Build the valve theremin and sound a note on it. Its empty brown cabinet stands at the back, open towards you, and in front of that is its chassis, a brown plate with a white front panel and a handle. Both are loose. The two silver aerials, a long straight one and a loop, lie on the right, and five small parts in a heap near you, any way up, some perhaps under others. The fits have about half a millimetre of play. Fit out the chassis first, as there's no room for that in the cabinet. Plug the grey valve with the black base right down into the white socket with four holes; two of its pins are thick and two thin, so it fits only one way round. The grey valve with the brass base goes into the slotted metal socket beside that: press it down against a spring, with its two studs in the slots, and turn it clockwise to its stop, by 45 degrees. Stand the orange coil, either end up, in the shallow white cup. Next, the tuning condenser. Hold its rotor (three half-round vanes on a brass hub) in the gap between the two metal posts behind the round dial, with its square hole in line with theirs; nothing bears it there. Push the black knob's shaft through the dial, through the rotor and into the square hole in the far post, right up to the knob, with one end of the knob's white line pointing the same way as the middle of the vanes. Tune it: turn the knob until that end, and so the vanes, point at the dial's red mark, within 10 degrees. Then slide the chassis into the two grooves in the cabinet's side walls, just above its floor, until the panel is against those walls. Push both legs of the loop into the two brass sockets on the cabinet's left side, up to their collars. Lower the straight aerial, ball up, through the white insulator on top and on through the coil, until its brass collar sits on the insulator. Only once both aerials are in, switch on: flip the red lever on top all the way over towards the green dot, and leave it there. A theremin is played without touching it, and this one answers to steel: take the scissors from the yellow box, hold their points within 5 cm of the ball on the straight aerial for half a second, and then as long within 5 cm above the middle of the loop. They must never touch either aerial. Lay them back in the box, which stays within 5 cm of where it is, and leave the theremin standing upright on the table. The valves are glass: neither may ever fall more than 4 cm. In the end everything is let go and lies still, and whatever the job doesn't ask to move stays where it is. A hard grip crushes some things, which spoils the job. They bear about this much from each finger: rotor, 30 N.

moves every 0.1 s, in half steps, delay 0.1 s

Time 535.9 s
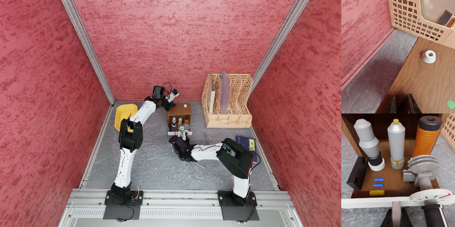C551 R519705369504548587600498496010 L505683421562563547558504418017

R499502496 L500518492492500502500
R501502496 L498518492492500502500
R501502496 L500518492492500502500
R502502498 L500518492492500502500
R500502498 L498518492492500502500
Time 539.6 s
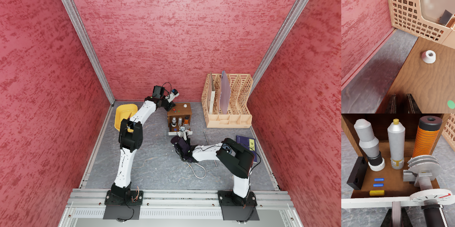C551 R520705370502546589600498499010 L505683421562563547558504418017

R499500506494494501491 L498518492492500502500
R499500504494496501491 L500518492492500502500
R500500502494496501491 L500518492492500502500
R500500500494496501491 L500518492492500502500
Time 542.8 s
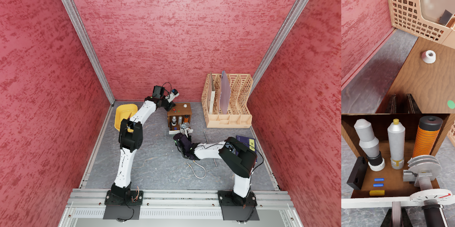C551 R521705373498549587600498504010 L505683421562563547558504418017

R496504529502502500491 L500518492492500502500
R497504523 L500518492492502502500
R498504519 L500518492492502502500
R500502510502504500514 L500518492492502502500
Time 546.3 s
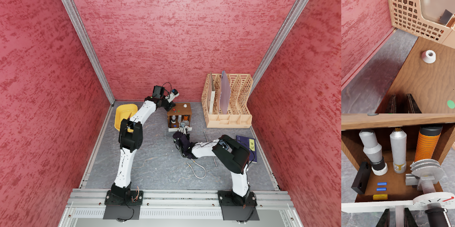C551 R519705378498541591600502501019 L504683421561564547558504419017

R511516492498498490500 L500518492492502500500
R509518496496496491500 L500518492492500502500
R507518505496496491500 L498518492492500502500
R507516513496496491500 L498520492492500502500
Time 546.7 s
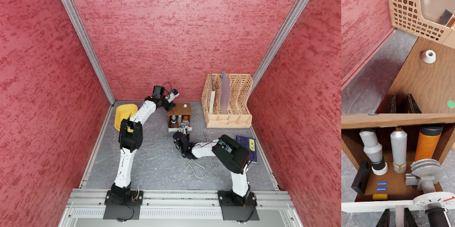C551 R519705378498541591600501502019 L504683421561564547558504419017

R505514523496496493500 L500518492492502500500
R505506534497498495500 L500518492492502500500
R505504542 L500518492492500500500
R505502542 L498520492492500502500
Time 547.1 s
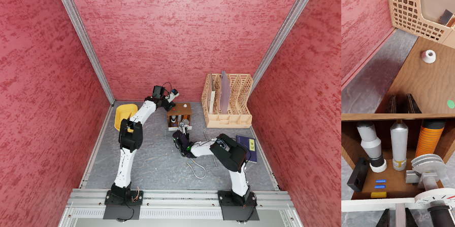C551 R519707382499541591600499502019 L504683421561564547558504419017

R503502536497496495500 L500520492492500502500
R505504532497496495500 L500518492492500500500
R505506532496496493500 L500518492492502500500
R505506534496498493500 L500518492492502500500
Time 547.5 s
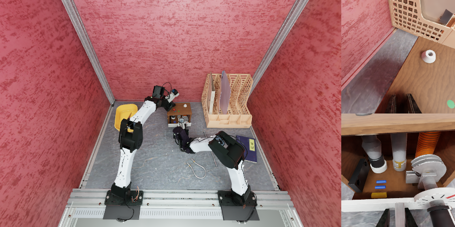C551 R518707388498541591600501502019 L504683421561564547558504419017

R506506529496498493500 L500520492492500500500
R507506525497498495500 L500518492492500502500
R508506519497498495500 L500518492492500502500
R507508515497498495500 L500518492492500500500
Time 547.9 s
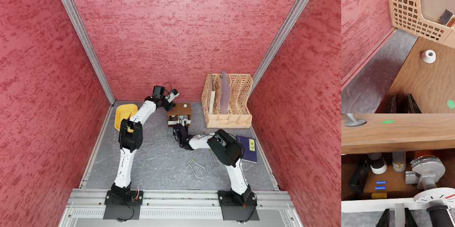C551 R518706394498540591600501501019 L504683421561564547558504419017

R508506511496498493500 L500518492492502500500
R508506507496498493500 L500518492492502500500
R508506507497498495500 L500518492492500500500
R508506507 L500518492492500502500
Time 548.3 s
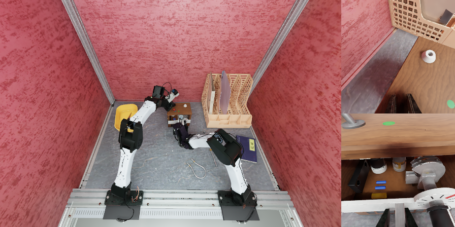C551 R518706395498541591600501502019 L504683421561564547558504419017

R508506507 L498520492492500502500
R508506507 L500518492492500500500
R508506507 L500518492492502500500
R508506507 L500518492492502500500
R508506507 L500518492492500500500
R508506507 L500520492492500502500
R508506507 L500520492492500502500
R508506507 L500518492492500500500
R508506507 L500518492492502500500
R508506507 L500518492492502500500
R508506507 L500518492492502500500
R508506507497500496508 L494518481486502503500
R508506507497500496508 L490516469481502506500
R513502501500502498505 L483480475489502508500
R520498496502506500500 L476444483500502508500
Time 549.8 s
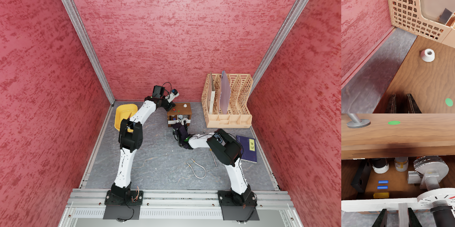C551 R517706395498541591600501502026 L504683420561565545558503418017

R526510468495506495500 L465418477515502513540
R531524441487504488500 L455392473530502516540
R540538396466496476500 L448388435535506523540
R541534365451486469500 L444386407538510527537
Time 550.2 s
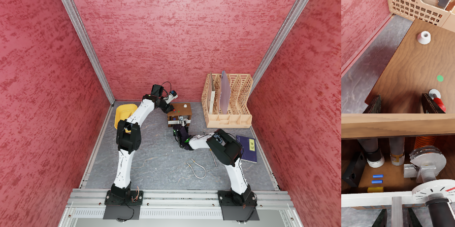C551 R520711392500544590600498501026 L497682412552575541557506418060

R540508340435474464537 L454378387544514526528
R546500329421468463537 L457372391552514524510
R562504319407462458519 L467364409556514515500
R576516308396460452500 L476362425559512508500
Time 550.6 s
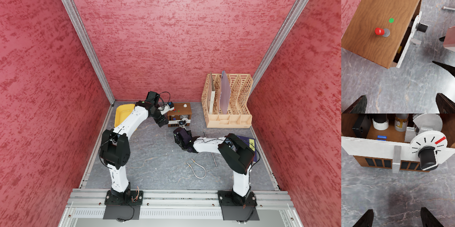C551 R523709374497566575598487514063 L486678386538585537548517414092

R576510308390456451500 L492372461554510497500
R575496309388454452500 L505386487549508492500
R570488316391454455500 L514398519544504485500
R571482322393456455500 L520410537541502483500
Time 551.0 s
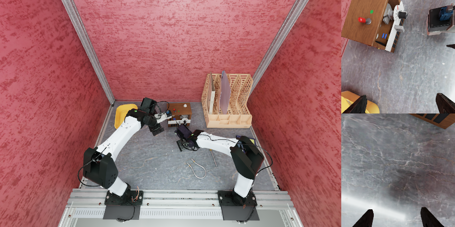C551 R527707356500592539590483540063 L482671371533585542540528413092

R560496348404460459500 L522412545539502480500
R553512371414466459500 L524406548539502480500
R548518396432474467500 L527402550540502477500
R540510418450482474500 L527402550540500477500
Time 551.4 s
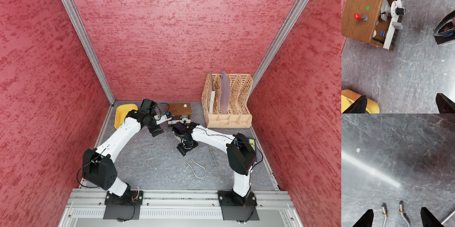C551 R528706344510599504580490559063 L481672370531585542539528412092

R537496433465486481500 L527404550540500477500
R532490448475490487500 L526412548536500478500
R531488455479492488500 L523432542529500482500
R530490457481494488500 L520458535520500488500
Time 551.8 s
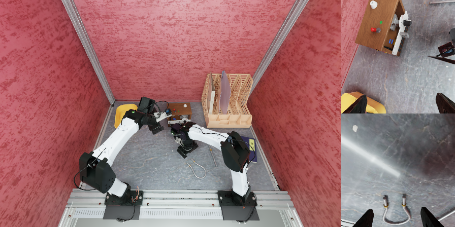C551 R529708340515599494577493564063 L482664372536579550540535415092

R528490457483494489500 L514480526512500491500
R528492459483494489500 L508488519509500494500
R527492464485496489500 L505494515505500497500
R524494470488498490500 L504500509
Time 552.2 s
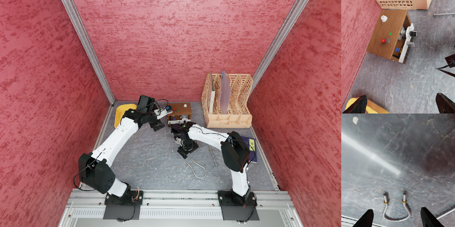C551 R530708339516598491576494565063 L484660375540574555541539418092

R520496477490498492500 L501504504
R513496483495500495500 L500506502
R508498490 L500508500
R503498495 L500508500
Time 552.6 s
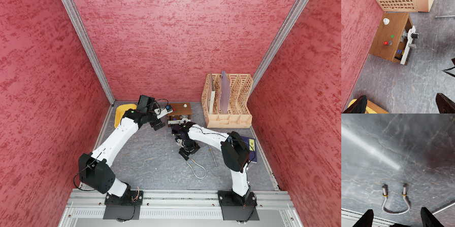C551 R533707336520597486575494566063 L485659375540573556542540418092

L498508500
R496496503 L498508500
R496496503 L498506500
R498496502
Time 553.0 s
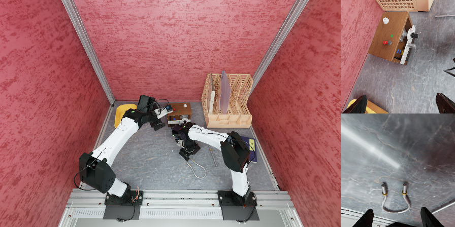C551 R533707335521597486575494566063 L485660376540573555541539418092

R498496502
R498496502
R496496503
R496498503
R496500503
